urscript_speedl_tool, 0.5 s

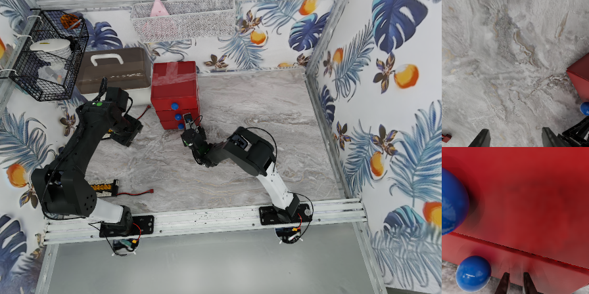R -148 863 547, -32 33 89, 94 -2 35, 12. L -339 756 432, 1 98 22, 51 -19 84, 48. Camera 909, -1 89 45, 100 1 0

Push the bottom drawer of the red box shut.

speedl(in_tool([0.013, 0.011, -0.095, 0.09, -0.04, -0.05]), a=5) # right
rq_move(166) # right
speedl(in_tool([0.000, 0.000, 0.000, 0.00, 0.00, 0.00]), a=5) # left
rq_move(123) # left
